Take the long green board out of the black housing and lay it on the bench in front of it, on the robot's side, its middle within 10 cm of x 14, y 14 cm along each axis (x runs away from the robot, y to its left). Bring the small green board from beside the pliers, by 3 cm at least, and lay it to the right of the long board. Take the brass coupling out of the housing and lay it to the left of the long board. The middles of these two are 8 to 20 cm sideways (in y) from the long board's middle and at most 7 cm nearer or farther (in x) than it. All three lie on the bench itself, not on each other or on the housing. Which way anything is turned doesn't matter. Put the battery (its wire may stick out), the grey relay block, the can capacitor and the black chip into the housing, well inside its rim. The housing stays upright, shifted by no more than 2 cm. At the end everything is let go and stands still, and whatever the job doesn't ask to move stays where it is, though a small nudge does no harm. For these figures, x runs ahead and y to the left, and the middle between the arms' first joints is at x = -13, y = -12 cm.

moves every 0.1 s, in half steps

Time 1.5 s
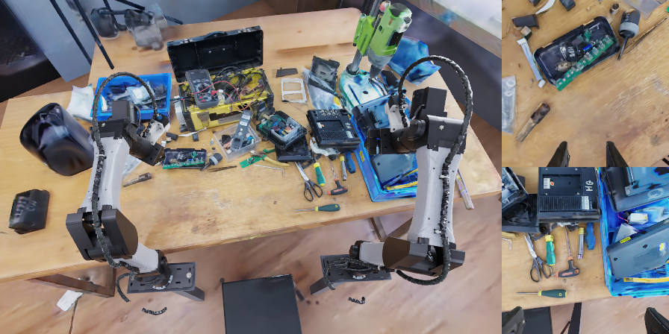C561 R590671363498589546600500504094 L426698370516594529587501450031

L542554531496544500500
L538544527496538500500
L540550531496540500500
L542554533496544500500
L536542527498536498500
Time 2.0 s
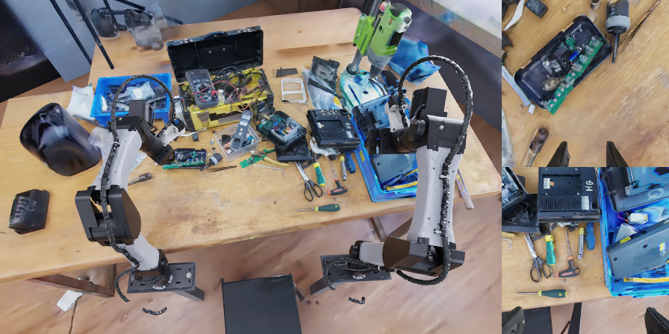C561 R590671363498589546600500504094 L432710376519596520573500432031

L540546533496540500500
L541544537498542500500
L538532533500536500500
L540544531498540500500
L538544531498542502500
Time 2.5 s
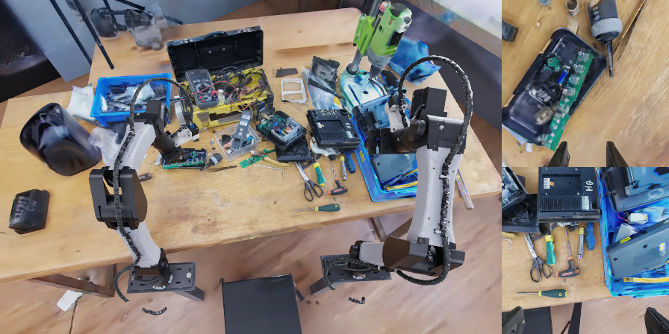C561 R590671363498589546600500504094 L437720382521597513556499417031

L534534529500536502500
L532538526498534502500
L527532520498532502500
L524530522498530502500
L523530516496526504500
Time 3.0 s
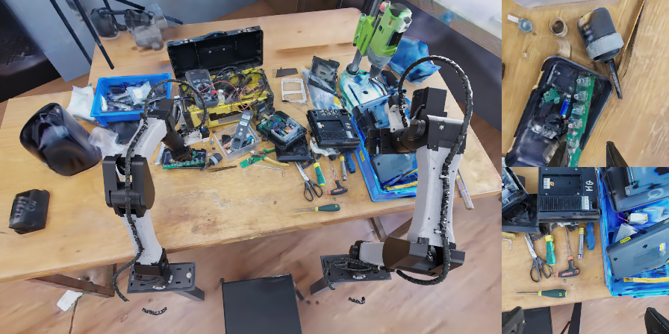C561 R590671363498589546600500504094 L443727387521597508539499408031

L517522509496520502500
L514516507498518502500
L512512505498516502500
L512514505498514502500
L514516505496514502500
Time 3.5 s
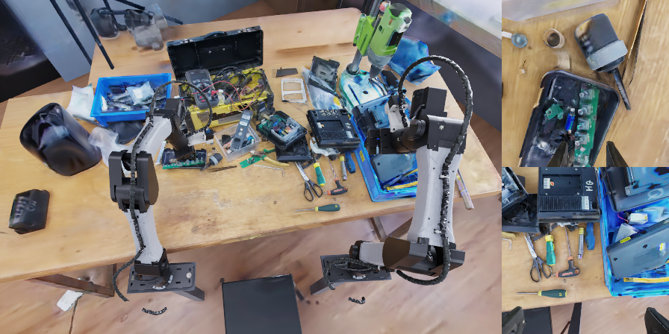C561 R590671363498589546600500504094 L445730390520598507531501405031

L514518505496514502500
L512518505496514502500
L510514501496512502500
L508508499496508500500
L506504496496506500500
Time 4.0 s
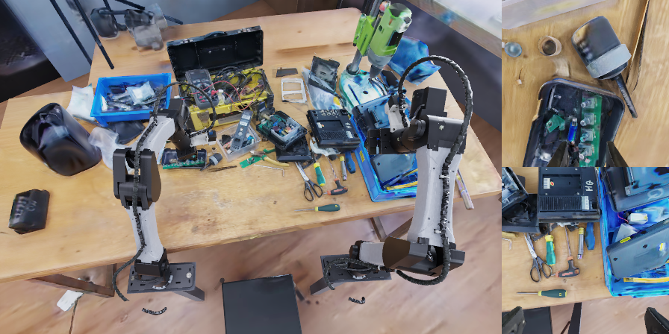C561 R590671363498589546600500504094 L446733391519598506526501404031

L506502496
L506502496
L506502496
L504504494
L503504490494502500500
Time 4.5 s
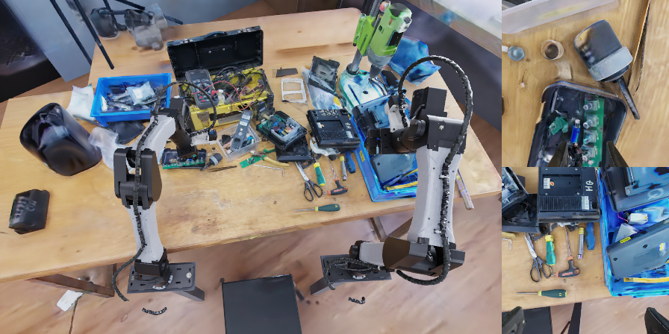C561 R590671363498589546600500504094 L446733391519598506525501403031

L501504490
L502500494
hold
hold
hold
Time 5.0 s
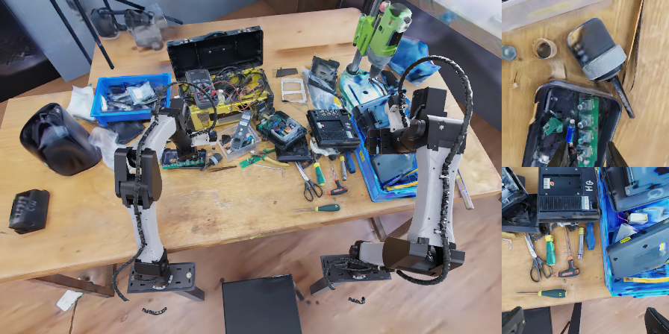C561 R590671363498589546600500504094 L446733390519598504524499403031

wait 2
L502514500
L502528498
L502528498
L502534496
L502534498
L502528498
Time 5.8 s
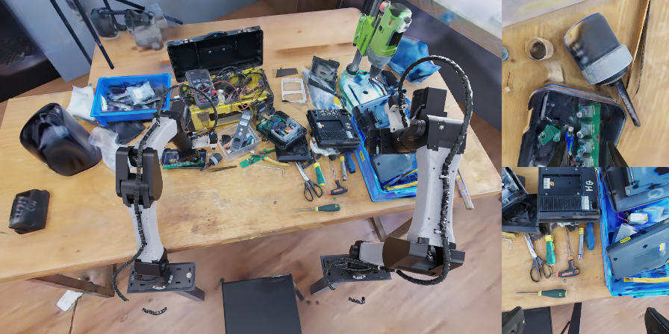C561 R590671363498589546600500504094 L446737390519598504524499403031

L502528498
L502526498
L500526496
L500526496
L500526496
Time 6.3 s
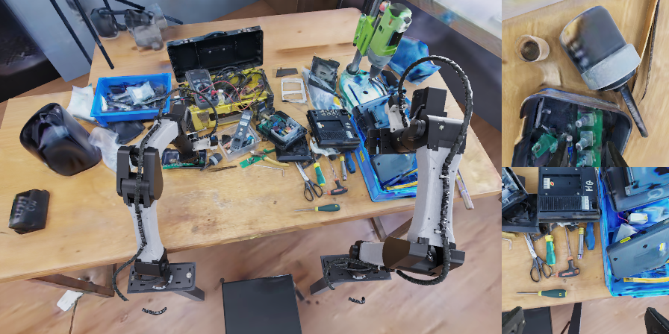C561 R590671363498589546600500504094 L446740390519598504524499403031

L500524496
L500520496
L500514496
L500512496
L500510496
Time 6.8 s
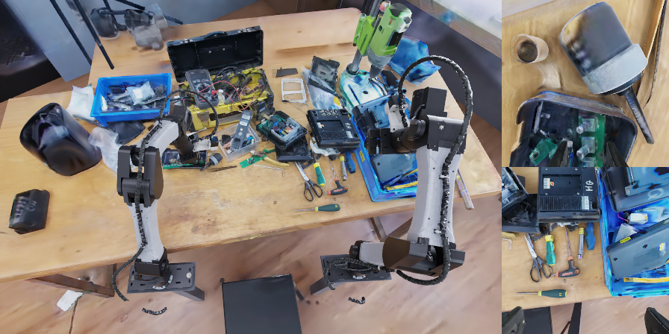C561 R590671363498589546600500504094 L446742391519598504524499403031

L500510494498498500495
L500508494498498500495
L500506496500498500490
L502504498500500500490
L502500500500500498490
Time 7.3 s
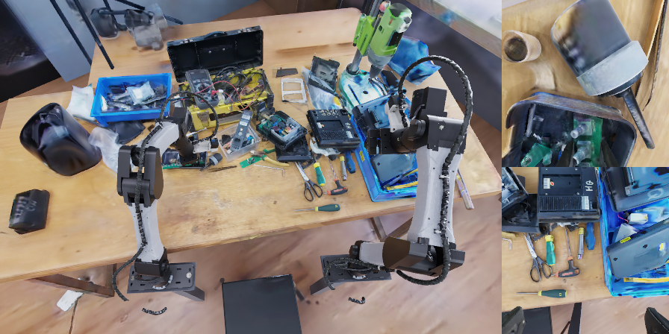C561 R590671363498589546600500504094 L446743390519598504524499403021

L502498500500500500490
L502498500500500500495
L502498500500500500495
L502498500500500500495
L502498500500500500505
L502498500
hold
L500488502
L500476502
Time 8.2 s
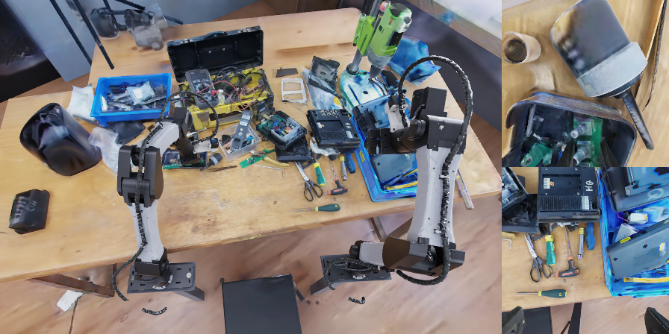C561 R590671363498589546600500504094 L447743390519598503524499403021

L500458502
L500442502
L499422486502498496500
L498408468503498492500
L500424440505498488500
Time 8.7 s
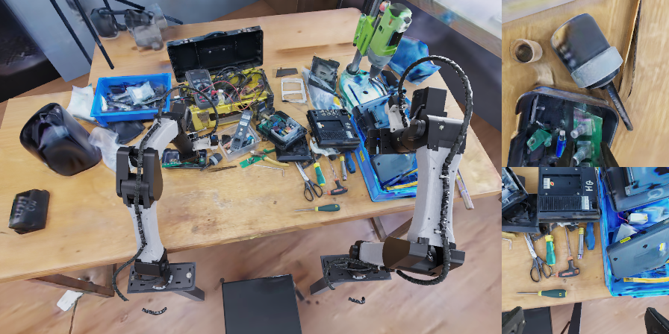C561 R590671363498589546600500504094 L447736388521598502524497403021

L502446420509498483500
L501476408509498481500
L502486444511498485500
L501494462515498487500
L502498468517500491500
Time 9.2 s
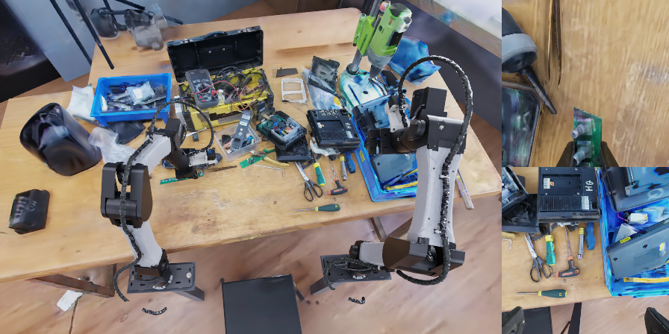C561 R590671363498589546600500504094 L448735370528596501524494403021

L499504460515500493500
L500494476514498495500
L500498498514498495500
L499506512514498495500
L499512512512498497500
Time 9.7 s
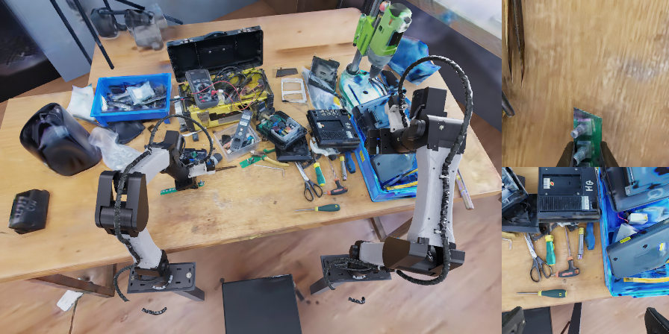C561 R590671363498589546600500504094 L449739363530595503524495403021

L499510512510500497500
L499508512508500499500
L497504510506498498500
L498510506
L496514504
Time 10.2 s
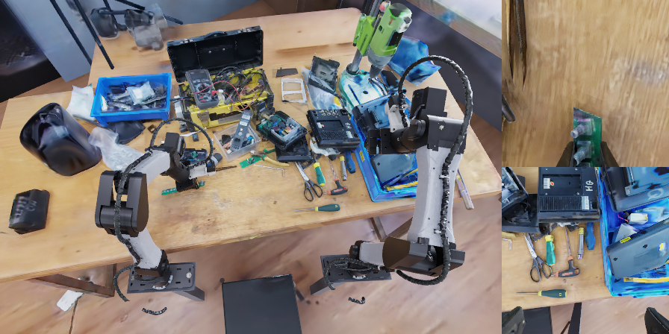C561 R590671363498589546600500504094 L449741364530595506524498403021

L496518504
L496516504
L496510504
L496504504
L496502504
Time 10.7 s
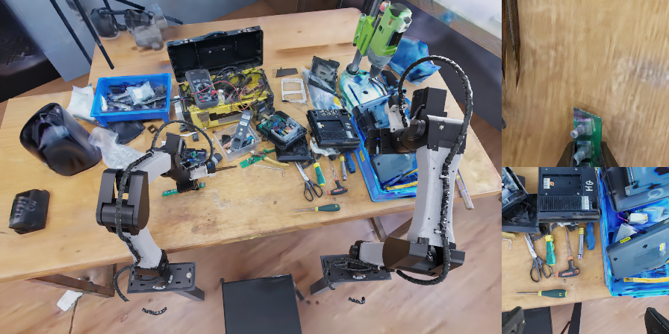C561 R590671363498589546600500504094 L449744365530595506524498403021

L496502502
L498500502502500498514
L498500502502500498513
L498498502500500500508
hold
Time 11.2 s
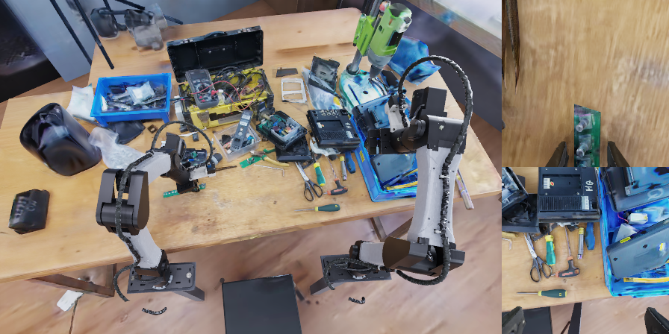C561 R590671363498589546600500504094 L449744364531595506524498403033

hold
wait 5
L498482502
L498468502
L506436504
L512410505502498500500
